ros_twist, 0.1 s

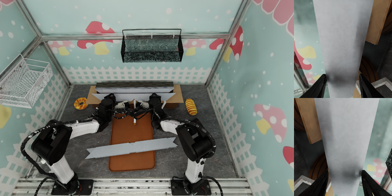R 477 -124 153, 95 3 -30, 30 0 95, 59. L 471 143 154, 95 2 -30, -30 -1 -95, 59. Camera -119 -75 894, 63 0 -78, 0 -100 0

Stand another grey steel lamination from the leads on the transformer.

right_twist: {linear: {x: 0.106, y: 0.003, z: -0.072}, angular: {x: 0.01, y: -0.04, z: -0.01}}
right_gripper: {position: 0.054}
left_twist: {linear: {x: 0.112, y: -0.003, z: -0.069}, angular: {x: 0.02, y: -0.02, z: 0.00}}
left_gripper: {position: 0.054}
